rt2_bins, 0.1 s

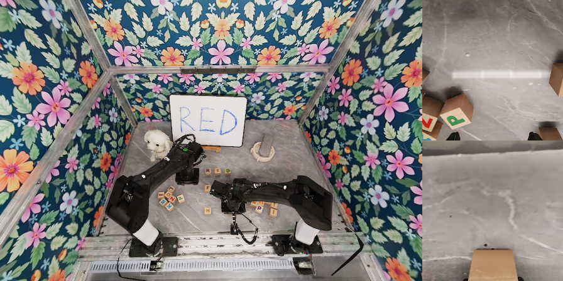R 139 -36 32, 0 -1 -100, 3 100 -1, 29. L 248 163 104, -2 1 -100, -1 -100 -1, 49. Camera -100 61 875, 62 -1 -79, -2 -100 0

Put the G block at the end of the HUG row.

0 128 128 128 128 127 128 130 128 128 128 128 128 128 117
